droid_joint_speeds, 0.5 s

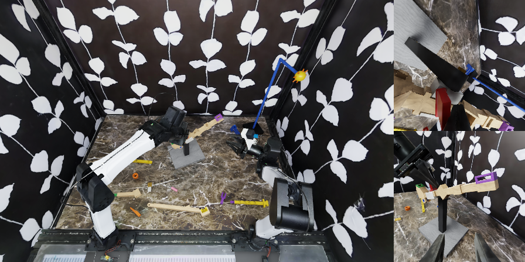R joints -11 87 39 48 -70 -5, 372 -211 237, 50 86 1, 86 -50 9, 37. L joints -40 106 106 -46 -4 -105, 402 -8 247, 57 -38 -73, 70 -24 67, 0. Camera -118 -48 892, 64 -1 -77, 0 -100 1

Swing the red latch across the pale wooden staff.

[0.00, 0.00, 0.00, 0.00, 0.00, 0.00, 0.60, 0.00, 0.01, 0.03, -0.03, 0.00, 0.00, 1.00]
